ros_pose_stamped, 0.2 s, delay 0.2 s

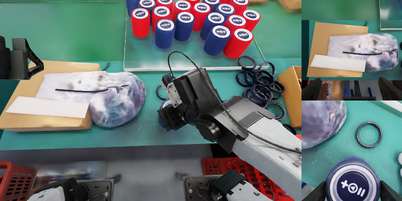R 245 -87 103, 40 21 -89, 47 -88 0, 81. L 277 268 304, 46 1 -89, 1 -100 -1, 92. Camera 84 0 555, 40 -3 -92, -3 -100 2
right_pose: {position: {x: 0.2451, y: -0.0868, z: 0.1031}, orientation: {x: -0.943, y: -0.235, z: -0.228, w: 0.055}}
right_gripper: {position: 0.0805}
left_pose: {position: {x: 0.2774, y: 0.2680, z: 0.3039}, orientation: {x: -0.972, y: -0.003, z: -0.236, w: 0.004}}
left_gripper: {position: 0.0922}

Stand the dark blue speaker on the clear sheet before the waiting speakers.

right_pose: {position: {x: 0.2434, y: -0.0873, z: 0.1018}, orientation: {x: -0.944, y: -0.235, z: -0.227, w: 0.055}}
right_gripper: {position: 0.0922}
left_pose: {position: {x: 0.2774, y: 0.2680, z: 0.3040}, orientation: {x: -0.972, y: -0.002, z: -0.236, w: 0.004}}
